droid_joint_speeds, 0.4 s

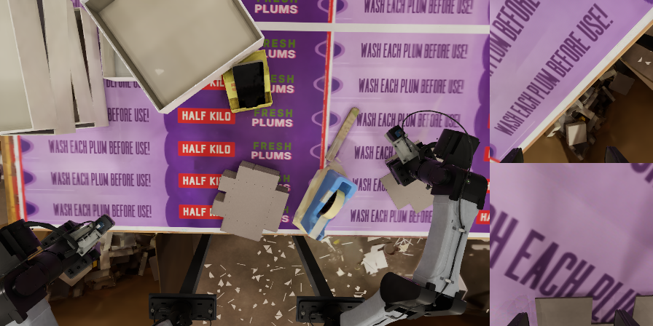R joints -18 145 131 -72 -3 -54, 481 -382 25, 8 3 -100, 58 -82 3, 56. L joints 32 108 107 -88 0 83, 297 415 177, 0 0 -100, -78 -63 0, 56. Camera 576 43 846, -14 0 -99, 2 -100 -1

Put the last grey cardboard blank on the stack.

[0.00, 0.02, -0.02, 0.02, 0.00, 0.00, 0.40, 0.00, 0.00, 0.00, 0.00, 0.00, 0.00, 0.40]
